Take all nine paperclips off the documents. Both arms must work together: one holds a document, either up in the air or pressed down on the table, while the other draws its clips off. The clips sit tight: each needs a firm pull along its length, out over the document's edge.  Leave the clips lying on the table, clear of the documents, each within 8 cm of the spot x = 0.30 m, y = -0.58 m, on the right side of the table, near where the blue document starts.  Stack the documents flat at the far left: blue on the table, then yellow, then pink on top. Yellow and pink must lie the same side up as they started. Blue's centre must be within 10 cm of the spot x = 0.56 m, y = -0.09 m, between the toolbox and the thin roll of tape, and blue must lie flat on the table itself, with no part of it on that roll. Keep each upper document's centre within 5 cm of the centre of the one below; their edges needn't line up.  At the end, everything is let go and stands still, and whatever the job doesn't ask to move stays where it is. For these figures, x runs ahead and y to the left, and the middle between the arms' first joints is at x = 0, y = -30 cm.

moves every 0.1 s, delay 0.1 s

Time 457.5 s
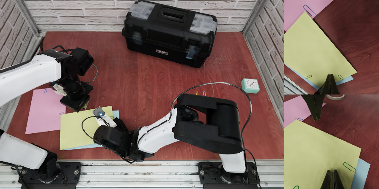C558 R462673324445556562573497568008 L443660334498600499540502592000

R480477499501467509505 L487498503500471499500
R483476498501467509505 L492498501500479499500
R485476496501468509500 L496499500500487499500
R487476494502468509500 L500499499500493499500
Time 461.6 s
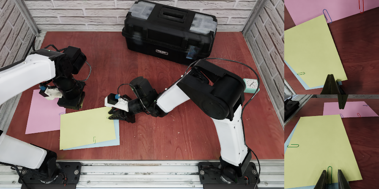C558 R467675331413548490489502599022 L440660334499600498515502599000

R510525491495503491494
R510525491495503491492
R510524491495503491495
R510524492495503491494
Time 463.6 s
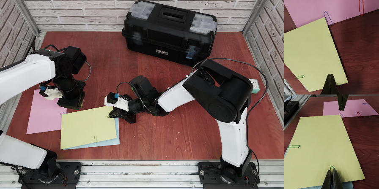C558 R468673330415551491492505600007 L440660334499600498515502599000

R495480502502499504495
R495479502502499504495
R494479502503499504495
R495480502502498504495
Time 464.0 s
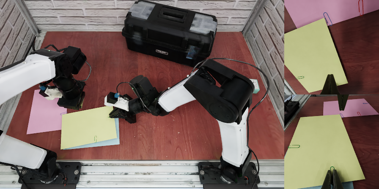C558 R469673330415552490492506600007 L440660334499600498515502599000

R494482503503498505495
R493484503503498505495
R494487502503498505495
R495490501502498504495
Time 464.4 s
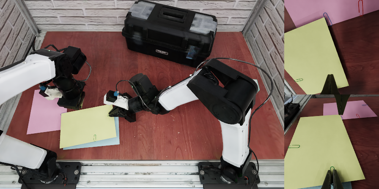C558 R468670331415551491492505600007 L440660334499600498515502599000

R497492500502499503495
R497494500502499503495
R498496501
hold
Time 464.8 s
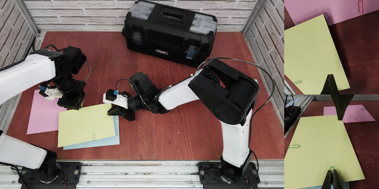C558 R467668331413549491491503600007 L440660334499600498515502599000

hold
R501502499
R501503499
R501503499
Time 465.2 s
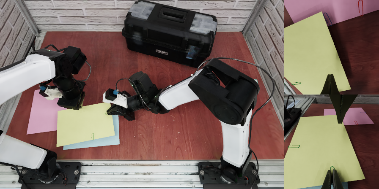C558 R467667331413548491491502600007 L440660334499600498515502599000

R501503499
R501503499
R501503499
R501503499
R501503499
R512505499 L495500494496500506500
R523508498 L489501488492500511500
R532509499 L485503484488500516500
R534504502 L485504484486500519500
R522504505 L486510486488500516500
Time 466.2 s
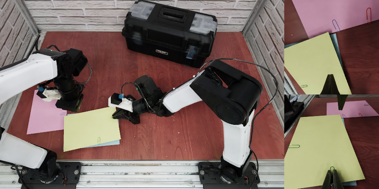C558 R476672329414551490491504599007 L437662329487598487514515598000

R511507504502500503495 L485515486492500513500
R503512502 L487523488495500509500
R502519502 L490531490497500506500
R503520500 L510527499499500504500
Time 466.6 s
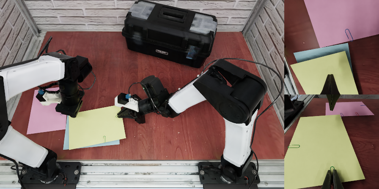C558 R476673330413548491491501600007 L433667325479596480513522597000

R504517500 L528519507
R503509500 L529510509
R504509501 L518508509503498500500
R504511500497500498495 L506509507503496500500
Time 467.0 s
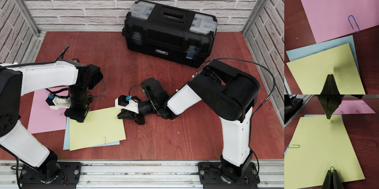C558 R476674330412548491490500600007 L439672325477595481515523596000

R505511500497500498495 L502514504501497500500
R504510499497500498495 L501519502
R504510500497500498495 L502519501499498500500
R505510500497500498495 L504517502500498498500
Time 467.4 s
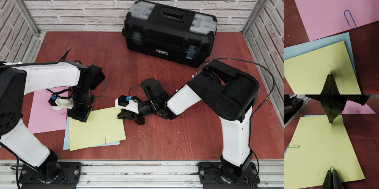C558 R476675330413548491490501599007 L440675326477596482514522597000

R504509500497501498495 L503519502
R504506501 L502524500499498499500
R504507501 L500533498
R504507501 L499541496498497499500
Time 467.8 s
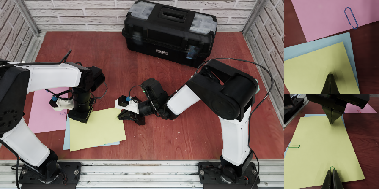C558 R476675329412547490489501599007 L440676326477596482514521597000

R514517500495504493495 L496545494497497501500
R524528499492506487495 L493548492497497502500
R532536499489508483495 L489547489497497504500
R540544498487511479495 L485546487496497505500
R545548498486512478495 L480545483494498508500
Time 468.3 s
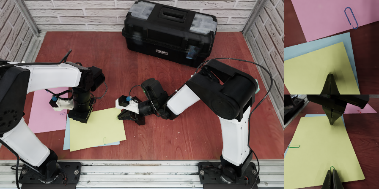C558 R476675329412547490489502599007 L440676326478596482514521597000

R550552498484513476495 L475544480493498511500
R550549501485514476495 L473543478492498512500
R550548503486514477495 L470542477492498513500
R551547505486515477495 L470542477492498513500
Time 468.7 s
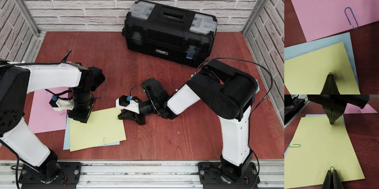C558 R477675329412547489488502599007 L440676326478596482514521597000

R551545506486516477495 L471542477492498513500
R550546506486516477495 L471543478492498513500
R550546506486516477495 L471543478493498513500
R551545506487516477495 L471543478493498513500
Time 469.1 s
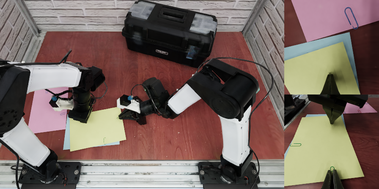C558 R481675332412547491492504600007 L440676326478596482514521597000

R542546496488512477495 L471543478493498513500
R526530490493505485495 L479545483494498509500
R515516488498501492495 L486546488496497505500
R513504487500498496495 L494535494498498502500
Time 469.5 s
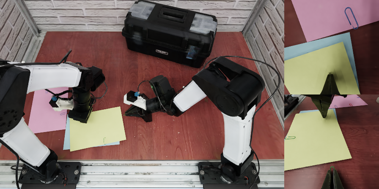C558 R484676334413548493495505600007 L440676326477596482514521597000

R510491486502494501495 L502523501500498499500
R507477488502495500495 L502509501
R503463491501496500495 L501494501500499500500
R499465494502497501495 L500494500
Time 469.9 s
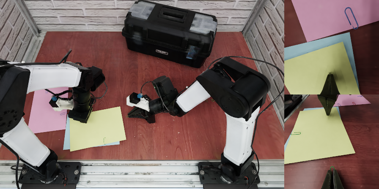C558 R487675331414550490492506600007 L440676326477596482514521597000

R497472497503498502495 L501492500
R495483498502498502495 L501489500
R495487498502498502495 L501487501
R494485500503498503495 L501485501
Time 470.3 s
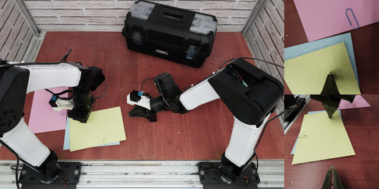C558 R488672330415551490492507599007 L440674326477596482514522597000

R493484501504498504495 L501486501
R494484502504499504495 L500490500
R495485502504499504495 L500493500
R496490501503499502495 L500494500
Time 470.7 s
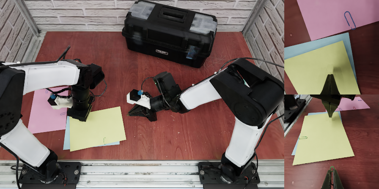C558 R488669331414550490492505600007 L440672326477596482514522597000

R497496500 L501495501
R498499500 L501495501
R499501498 L501496501
R499501498 L501497500
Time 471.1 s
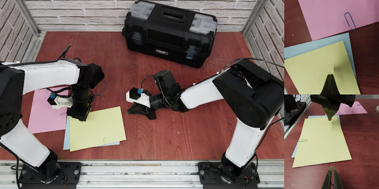C558 R487667332413549491491503600007 L440672326477596481513522597000

hold
hold
hold
hold
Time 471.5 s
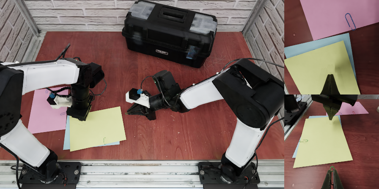C558 R487667331413549490490503599007 L440671326477596481513522597000

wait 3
R513501510500503500495
R524502520499505499495
R534502526499507499495
R541502527499508498495
R541501522499506499495
R541502518498505499495
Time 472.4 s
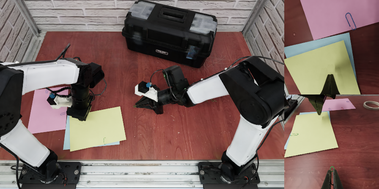C558 R497667342413550500500501600007 L440671326477596481513522597000

R542503514497505498495
R543503512497505498495
R543501511498505499495
R544501508498505499495
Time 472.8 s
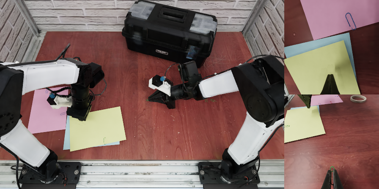C558 R511668349415552507509502600007 L440671326477596481513522597000

R544502506497505499495
R544501504497505499495
R544501502497505500495
R545500500498506500495
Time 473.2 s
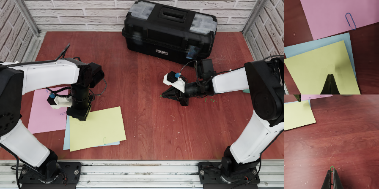C558 R525669353417554514518502598007 L440671326477596481513522597000

R544499498498506500495
R544499494497506500495
R543500491497506500495
R541500490497506501495
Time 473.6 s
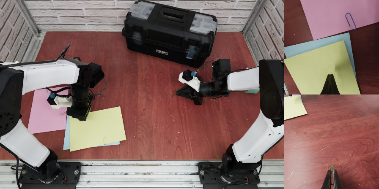C558 R540669355420556522527501596007 L440671326477596481513522597000

R541500487497506501495
R541499485497507501495
R537499484497506501495
R536498481497507501495
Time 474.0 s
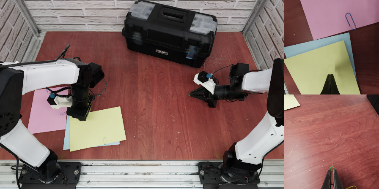C558 R555669354424558530537500593007 L440671326477596481513522597000

R535499478497507501495
R532499478496507502495
R529505474496507502495
R528511471495508502495
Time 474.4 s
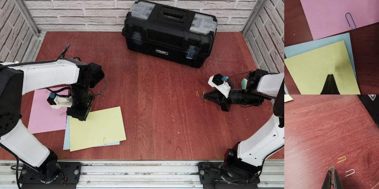C558 R568669351428559538545498589007 L440671326477596481513522597000

R519512474495506502495
R510520478494503503495
R504528483494500503495
R501527485493500504495
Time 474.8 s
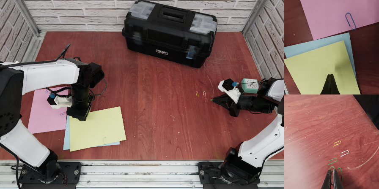C558 R574672348431559542550497587007 L440671326477596481513522597000

R500520487494500503495
R498510490496500502514
R497506490496501503500
R497504490495501503509
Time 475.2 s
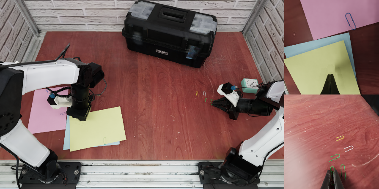C558 R575676347430559541549497587019 L440671326477596481513522597000

R497501489494501503500
R489490486494502503500
R481478483493502502500
R474478480490505499500
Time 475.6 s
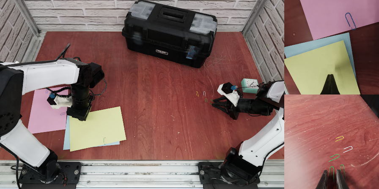C558 R574672347432559543549494587018 L440671326477596481513522597000

R470486478484507496500
R468501475479511494500
R470508477477514492500
R473512478478516490500
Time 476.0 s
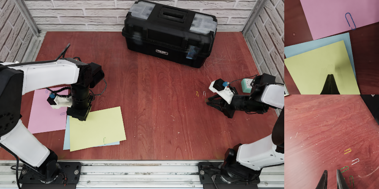C558 R563666342438568539550496586018 L440671326477596481513522597000

R477513482479517489500
R482514483480518488500
R484514484480519488500
R486514484481519487500
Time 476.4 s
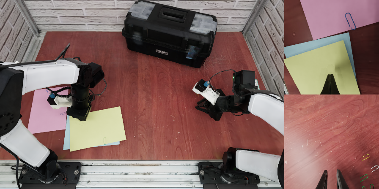C558 R552666337449579534556501583018 L440671326477596481513522597000

R487514484482519487500
R488513485483519486500
R488509487485519485500
R486505490486519484500
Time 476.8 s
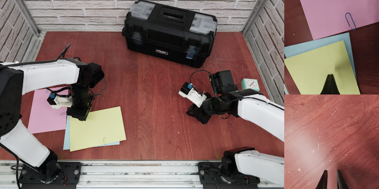C558 R543668332461589526563505578018 L440671326477596481513522597000

R485506490486519483500
R482507487485520482500 L504500502500508499500
R481508485485520481500 L508500504500515498500
R478507484485520480500 L511500506500521497500
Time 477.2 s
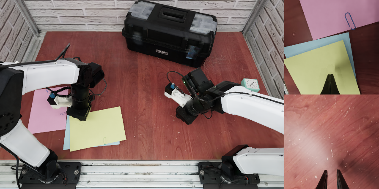C558 R532668328476596517570504572018 L440671326478596482516522596000

R478507483486520479500 L513500507500525496500
R489506487489518483500 L509500505499520498500
R490506485490517482500 L509500506499520498500
R488506483489516481500 L510501506499522498500
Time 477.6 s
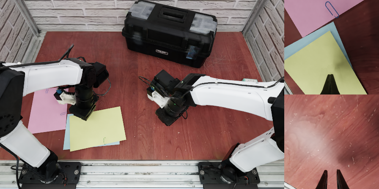C558 R522668324490599508578503563018 L444670328478597487536521591000

R491506486491512484500 L507502505499518498500
R489506484497512488500 L507503505499520498500
R491505481501513490500 L508503505499522498500
R481505478509514495500 L512502506499526498500
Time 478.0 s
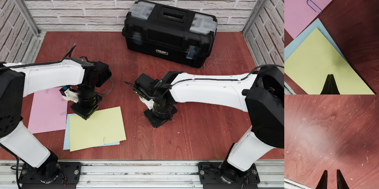C558 R513669319499600503583499556018 L447670329480597490552519583000

R475505480516514499500 L514502508499528497500
R475506484521516502500 L514502509500528497500
R475507489525518505500 L513503508499528497500
R475507493527519506500 L513504507499528497500
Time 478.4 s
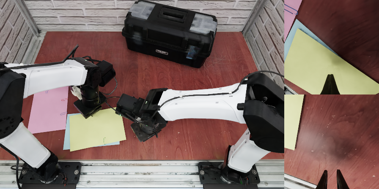C558 R501669310495598518586495551018 L451670331482598495572517567000

R474507497528519507500 L514504508499529497500
R473508500528519507500 L515505508499529497500
R471505502529519508500 L516505508499529497500
R467500504530518510500 L516505508498529497500
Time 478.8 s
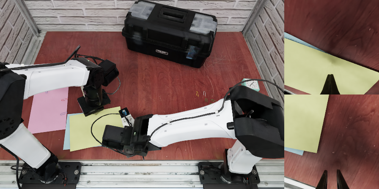C558 R492671304492591540592491539018 L455669333485599500588513546000

R464497505531518512500 L516506508498529496500
R466497507532517511505 L517506508498529496500
R468497509531517511505 L517506507498528496500
R481496512525513507500 L514506505498522497500
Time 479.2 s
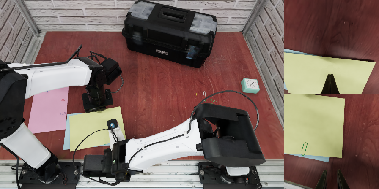C558 R477672300487578561596495526022 L459669335489599503597510521000

R487496513523512505500 L509506504499514498500
R492495513522511503500 L506506502499508499500
R490497510521509502500 L504507502499505500500
R495499509519507500500 L504507501499504500500
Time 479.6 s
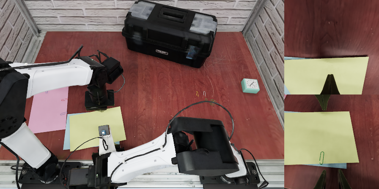C558 R469671301487567573599501517022 L460669336491600503599509512000

R499499510517506499500 L504506501499503500500
R501498511516506498500 L504505501
R500499509515505498500 L502503501
R501499508514504497500 L501501502
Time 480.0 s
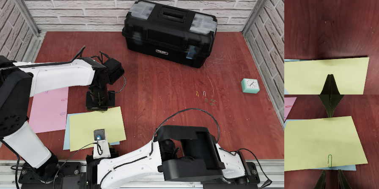C558 R465671301488560579599504512022 L461671336491600502599509509000

R502500507514504497500
R502500508513504497500
R502500508513503496500
R506501508511502495500
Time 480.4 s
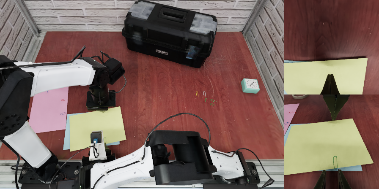C558 R462671301489556582599506509022 L462671336491600503599509509000

R508501508510501494500
R509501507509501494500
R509501507508501494500
R508501506508501495500
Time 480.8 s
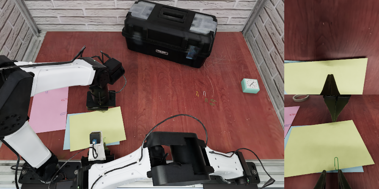C558 R463671302490554584599505509022 L462671336491600503599509509000

R508502506508500495500
R507502505507500495500
R505500504505500496500
R504499503503500498500
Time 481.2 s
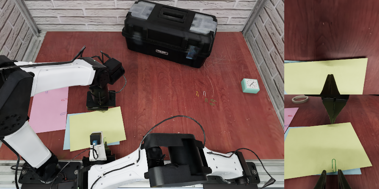C558 R464671303492550586600501509022 L462671336491600503599509509000

R502499502
hold
hold
hold
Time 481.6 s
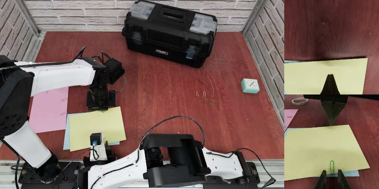C558 R464671303492548587600500509022 L462671336491600503599509509000

hold
hold
hold
hold
R497500506 L501501487
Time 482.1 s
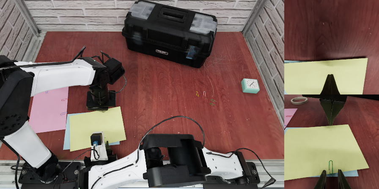C558 R465671303493548587600500509022 L462671336491600503599509509000

R497501511 L502502477
R497501514 L501503470
R497499513 L500501474
R496501509 L500498487502498498500
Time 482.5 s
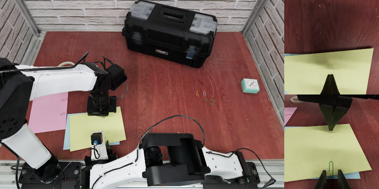C558 R465673306492548587600499509022 L462672329489599501599510506000

R496503503 L500498495502498498500
R497507501 L499499497502498499500
R499510501 L499499497
R500511502 L499499497
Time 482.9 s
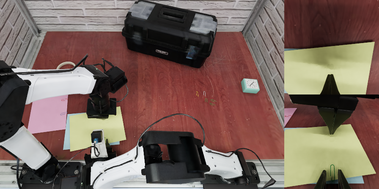C558 R464674306491548587600501509022 L462672329490599501599510507000

R501513501499501498500 L498499497
R502515500498501497500 L498499498
R503516500497501496493
R503515499496501497493
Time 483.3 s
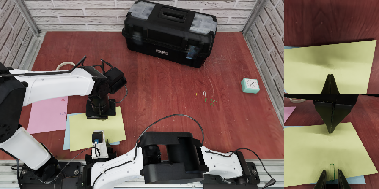C558 R464675306492548587600501509020 L462672328491600502599509508000

R503515499496501497490
R502515499496501497494
R503515499496501497500
R502515499496501497500
